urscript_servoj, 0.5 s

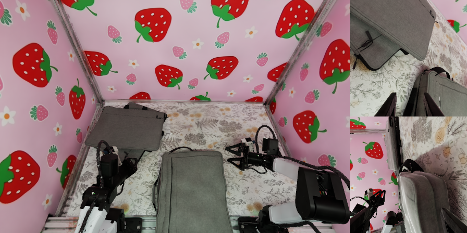R joints -9 84 32 -6 -66 37, 289 -199 113, 37 86 -36, -18 -31 -93, 88. L joints -5 31 26 -35 10 -42, 228 257 154, 75 -24 -62, 26 -75 61, 33. Camera -115 84 879, 65 -2 -76, -1 -100 2
servoj([-0.1505, 1.4641, 0.5614, -0.1094, -1.1467, 0.6510]) # right
rq_move(15) # right
servoj([-0.0873, 0.5329, 0.4589, -0.6043, 0.1660, -0.7360]) # left
rq_move(165) # left

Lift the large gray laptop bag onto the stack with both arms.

servoj([-0.2119, 1.3979, 0.3703, -0.1679, -1.2625, 0.3956]) # right
rq_move(0) # right
servoj([-0.6244, 0.4973, 0.4718, -0.9534, -0.1333, -0.8309]) # left
rq_move(178) # left
